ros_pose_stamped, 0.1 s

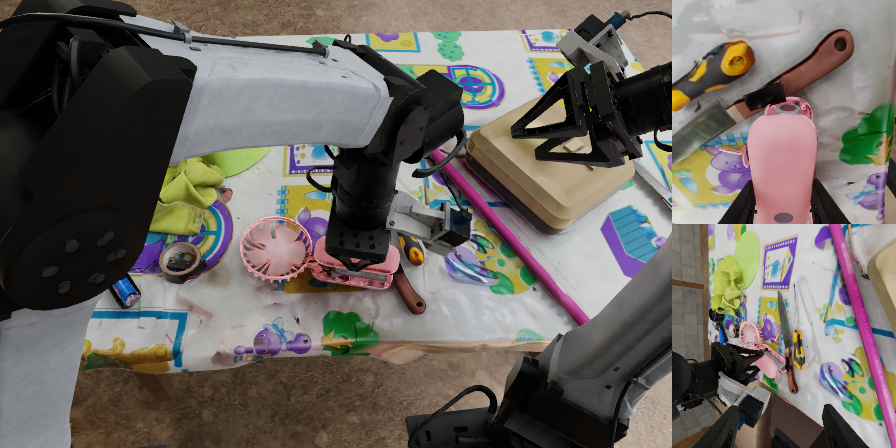R 275 -288 185, 25 68 -69, 7 -73 -68, 62. L 230 -93 60, 5 -2 -100, -96 27 -5, 39. Camera -84 -1 570, 57 -12 -82, -12 -99 6
right_pose: {position: {x: 0.2749, y: -0.2875, z: 0.1853}, orientation: {x: -0.919, y: 0.013, z: -0.133, w: 0.370}}
right_gripper: {position: 0.0617}
left_pose: {position: {x: 0.2295, y: -0.0934, z: 0.0597}, orientation: {x: -0.602, y: 0.798, z: -0.024, w: 0.014}}
left_gripper: {position: 0.0392}

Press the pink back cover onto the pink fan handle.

right_pose: {position: {x: 0.2748, y: -0.2875, z: 0.1853}, orientation: {x: -0.919, y: 0.014, z: -0.133, w: 0.371}}
right_gripper: {position: 0.0615}
left_pose: {position: {x: 0.2271, y: -0.0897, z: 0.0529}, orientation: {x: -0.602, y: 0.798, z: -0.015, w: 0.014}}
left_gripper: {position: 0.0333}
